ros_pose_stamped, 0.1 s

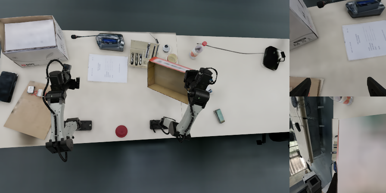R 292 -367 399, 68 -3 -73, -73 -6 -68, 5. L 296 312 225, 63 -10 -77, -17 -99 0, 94. Camera 9 8 1331, 15 -14 -98, -1 -99 14
right_pose: {position: {x: 0.2923, y: -0.3674, z: 0.3985}, orientation: {x: -0.674, y: 0.643, z: -0.275, w: 0.239}}
right_gripper: {position: 0.0050}
left_pose: {position: {x: 0.2958, y: 0.3120, z: 0.2250}, orientation: {x: 0.938, y: -0.080, z: 0.336, w: 0.026}}
left_gripper: {position: 0.0938}

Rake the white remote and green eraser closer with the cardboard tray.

right_pose: {position: {x: 0.3064, y: -0.3272, z: 0.3483}, orientation: {x: -0.674, y: 0.677, z: -0.138, w: 0.263}}
right_gripper: {position: 0.0000}
left_gripper: {position: 0.0939}
